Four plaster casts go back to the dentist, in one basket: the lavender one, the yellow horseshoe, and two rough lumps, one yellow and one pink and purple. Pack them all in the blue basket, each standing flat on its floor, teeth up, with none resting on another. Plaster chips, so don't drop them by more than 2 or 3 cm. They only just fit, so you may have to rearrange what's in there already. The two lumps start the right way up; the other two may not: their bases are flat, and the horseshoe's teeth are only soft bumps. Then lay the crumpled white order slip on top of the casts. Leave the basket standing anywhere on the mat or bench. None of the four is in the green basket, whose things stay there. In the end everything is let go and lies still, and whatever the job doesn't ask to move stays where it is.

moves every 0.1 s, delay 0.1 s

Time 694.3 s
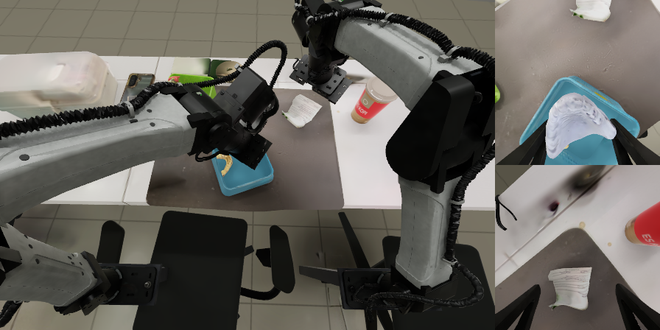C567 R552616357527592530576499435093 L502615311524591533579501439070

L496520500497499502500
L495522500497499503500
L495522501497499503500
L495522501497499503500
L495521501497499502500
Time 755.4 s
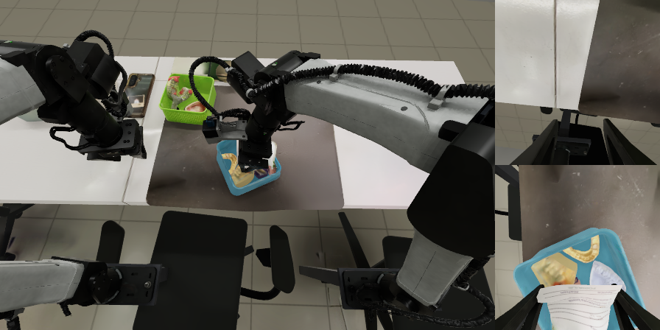C567 R498620306468594490495509599082 L433611301499600498599502511055

R484476493505492510500
R486475495505495509500
R486475496504497509500
R486476496504497509500
R486476496504497509500
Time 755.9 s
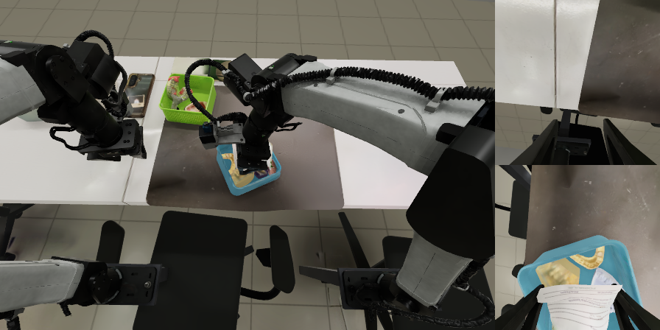C567 R496620305466593488488508599082 L433611301499600498599502511055

R488476496504498508500
R492479497504499507500
R496484499503500504500
R499494501
R500502501
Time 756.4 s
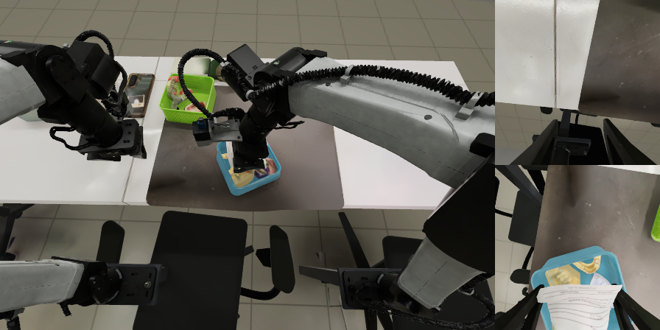C567 R493613304460591491485503599082 L433611301499600498599502511055

R501504501
R501504501
R501504501
R501504501
R501504501
R500503501
R500503501
R500503501
R500503501
R500503501
R501503501
R500503501
R500502501
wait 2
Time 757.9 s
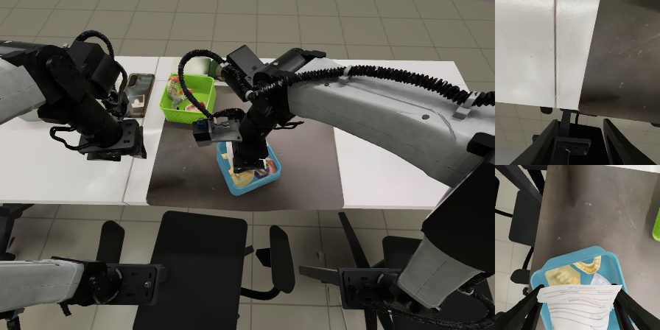C567 R493614304460591491485504599082 L433611301499600498599502511055

R500498501
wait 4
R501503500
R501506500499500499500
R501508500
R502511500498500499500
R502512501498500498500
R502511501
